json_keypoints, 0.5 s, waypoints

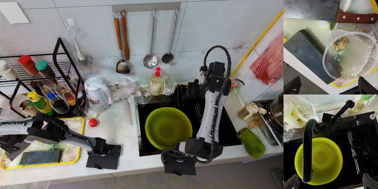R 271 -279 328, 49 -1 -87, -3 -100 0, 93. L -16 620 178, 12 2 -99, 88 -47 10, 85. Camera -194 -8 957, 56 3 -83, 7 -100 1
{"right": {"points": [212.0, -276.9, 432.5, 272.2, -222.0, 327.8, 269.2, -335.1, 327.9]}, "left": {"points": [-30.6, 618.0, 297.1, 29.4, 595.4, 183.0, -62.4, 644.8, 173.0]}}

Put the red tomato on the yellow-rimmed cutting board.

{"right": {"points": [212.0, -276.9, 432.5, 272.3, -221.9, 327.8, 269.3, -335.1, 327.9]}, "left": {"points": [28.9, 442.0, 300.6, 92.8, 422.3, 187.7, 24.9, 503.6, 184.8]}}
